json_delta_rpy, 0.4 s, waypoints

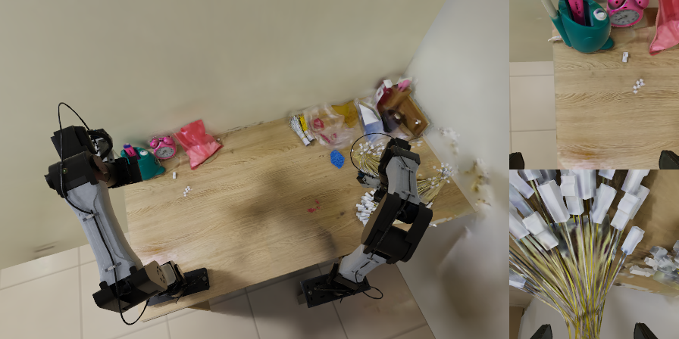R 245 -451 110, -19 -40 -90, 76 -64 12, 57. L 252 367 304, 42 10 -90, 27 -96 2, 92. Camera -93 4 992, 46 0 -89, -1 -100 0

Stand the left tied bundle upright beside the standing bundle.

{"right": {"position": {"x": -8.5, "y": -9.3, "z": -0.2}, "rotation": {"roll": -2.4, "pitch": 3.2, "yaw": 1.4}, "grip": 0.19}, "left": {"position": {"x": 0.0, "y": 0.0, "z": 0.1}}}
